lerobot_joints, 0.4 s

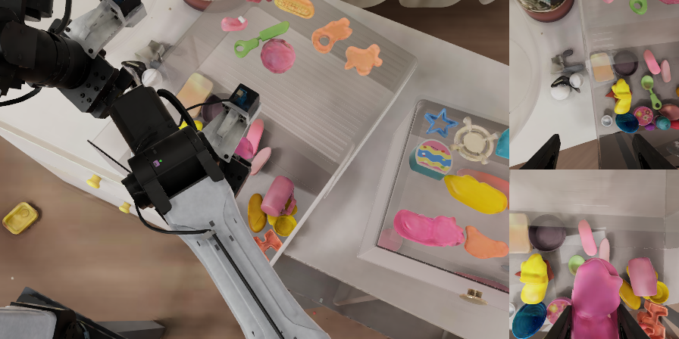R joints 58 134 129 -73 24 63, 326 136 121, 45 -6 -89, -15 -99 -1, 42. L joints 16 89 84 -63 14 32, 353 311 199, 41 -13 -90, -32 -95 -1, 70. Camera 153 7 779, 27 13 -96, 43 -91 0
{"right_j1.pos": 57.9, "right_j2.pos": 134.4, "right_j3.pos": 129.3, "right_j4.pos": -73.1, "right_j5.pos": 24.4, "right_j6.pos": 63.4, "right_grip.pos": 44, "left_j1.pos": 16.4, "left_j2.pos": 89.5, "left_j3.pos": 84.4, "left_j4.pos": -63.1, "left_j5.pos": 14.0, "left_j6.pos": 31.9, "left_grip.pos": 74}

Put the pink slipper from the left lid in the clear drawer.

{"right_j1.pos": 56.5, "right_j2.pos": 135.6, "right_j3.pos": 115.7, "right_j4.pos": -60.1, "right_j5.pos": 24.8, "right_j6.pos": 64.5, "right_grip.pos": 0, "left_j1.pos": 16.4, "left_j2.pos": 89.5, "left_j3.pos": 84.4, "left_j4.pos": -63.1, "left_j5.pos": 14.0, "left_j6.pos": 31.9, "left_grip.pos": 74}
